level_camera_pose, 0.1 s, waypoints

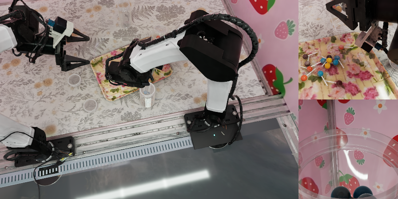R 36 564 439, 37 17 91, -92 -2 38, 54. L -211 538 387, 93 35 11, 12 -1 -99, 94. Camera 710, 1 93 36, 100 -1 0
R509641360537517591408498538054 L447634347593535511512499401094

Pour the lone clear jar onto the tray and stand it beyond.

R507641360537518591408494539040 L447634347593535510511498401095
